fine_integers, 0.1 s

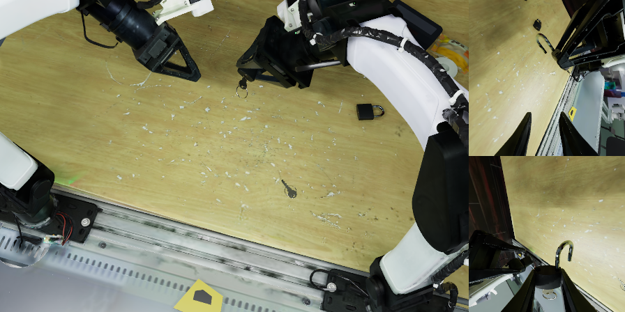R 267 -4 183, 3 68 -73, 2 -73 -68, 32. L 239 90 179, -7 -74 -66, -66 -47 59, 35. Camera -207 -111 854, 42 12 -90, 27 -96 0
26741,-424,18348,-23868,-106,-422,3221,23873,8984,17926,21524,-8527,2935,3525

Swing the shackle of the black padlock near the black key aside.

27545,-214,10912,-28189,226,136,0,19238,8698,16492,20316,-13702,4619,3600
